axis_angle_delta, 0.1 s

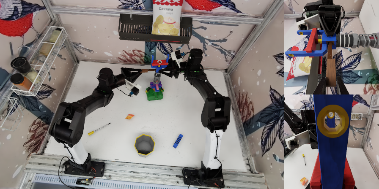R 487 -50 278, -14 99 -1, 99 14 1, 32. L 454 63 277, 56 -83 0, 1 1 -100, 14. Camera -92 14 935, 53 3 -85, 8 -100 1

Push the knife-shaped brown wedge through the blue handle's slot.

right position: 0.0 0.2 -0.3; rotation: -0.08 0.50 0.86 0.7; gripper: 0.0
left position: 0.1 -0.1 0.2; rotation: 0.19 0.07 -0.98 0.6; gripper: 0.0
